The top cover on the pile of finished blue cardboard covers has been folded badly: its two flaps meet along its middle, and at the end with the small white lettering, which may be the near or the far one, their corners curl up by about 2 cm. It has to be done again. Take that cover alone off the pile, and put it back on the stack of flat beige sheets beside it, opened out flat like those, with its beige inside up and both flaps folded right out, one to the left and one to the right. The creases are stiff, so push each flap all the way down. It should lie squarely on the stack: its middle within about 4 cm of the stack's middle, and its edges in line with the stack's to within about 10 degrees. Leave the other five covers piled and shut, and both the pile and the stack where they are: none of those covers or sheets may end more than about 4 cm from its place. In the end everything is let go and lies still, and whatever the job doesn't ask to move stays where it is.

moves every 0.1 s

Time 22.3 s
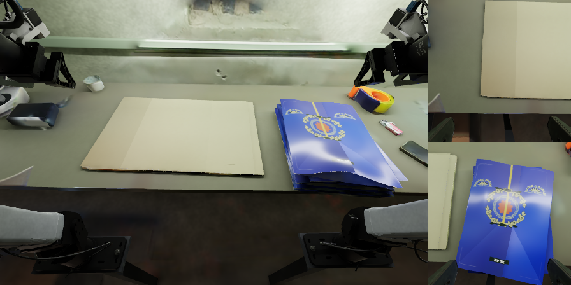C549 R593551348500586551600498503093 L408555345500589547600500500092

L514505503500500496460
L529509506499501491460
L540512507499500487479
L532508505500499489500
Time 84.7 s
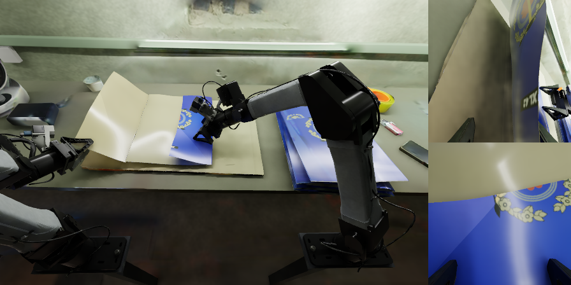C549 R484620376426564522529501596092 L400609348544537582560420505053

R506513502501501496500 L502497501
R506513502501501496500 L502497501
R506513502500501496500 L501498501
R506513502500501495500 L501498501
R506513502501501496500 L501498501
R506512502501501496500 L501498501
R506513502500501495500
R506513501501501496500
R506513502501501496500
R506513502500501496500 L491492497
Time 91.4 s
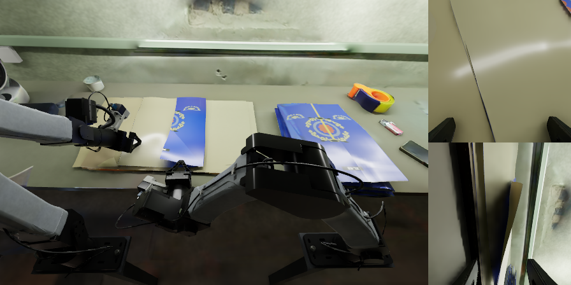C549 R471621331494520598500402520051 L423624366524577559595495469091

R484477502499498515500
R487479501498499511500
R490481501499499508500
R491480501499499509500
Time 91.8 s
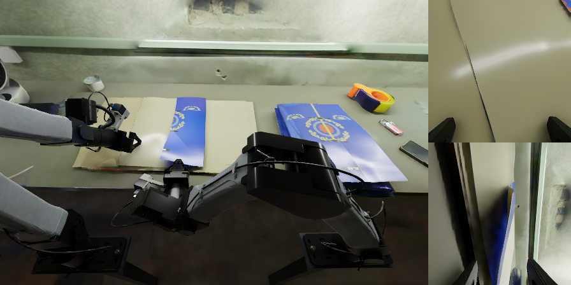C549 R469619331491521597508403522051 L423624366524577559595495469091

R493483501500500506500
R496490501500500503500
R499497501
R502502501
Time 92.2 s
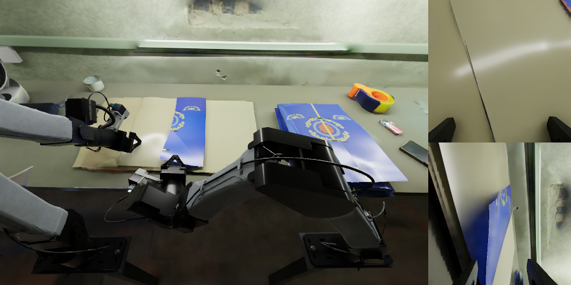C549 R467615331490521597514403522051 L423624366524577559595495469091

R502503501
R502503500
R502502500
R502502500
R502502499
R502502500
R501502500
R501502500
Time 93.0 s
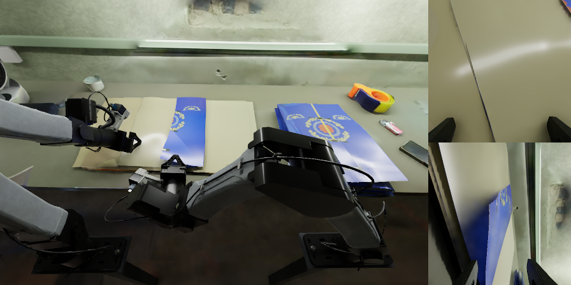C549 R467615332490521597513403522051 L423624366524577559595494469091

R501502500 L499503500501500502500
R501502499 L498506500500499504500
R501502499 L497509499500499505500
R501502500 L497512499500500506500
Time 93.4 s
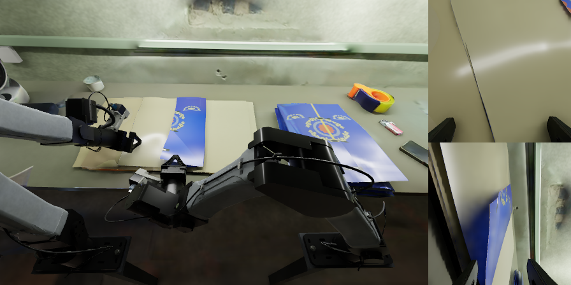C549 R467615332490521597512403522051 L423624366524577560595495469091

L500512499500500506500
R501502500 L503512497499501506500
R501502500 L506512496498501506500
L508513496498502505500
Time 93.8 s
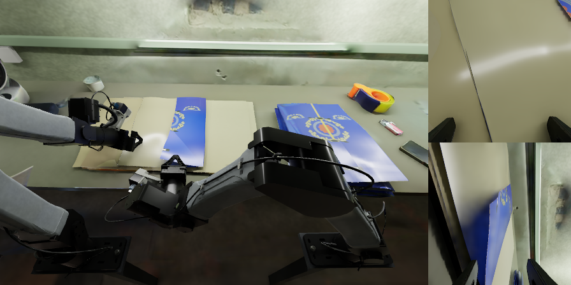C549 R467615332490521597512403522051 L424624368522576561595497469091

L511513496497502505500
L512513496497503504500
L513513496497504504500
L514513496497504503500
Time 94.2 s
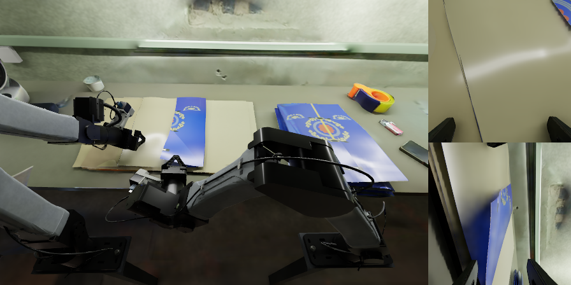C549 R467615332490521597512403522051 L427624369521576562595499468091

L512514494496504503500
L512514494496504502500
L512513494496504502500
L513513494496504502500
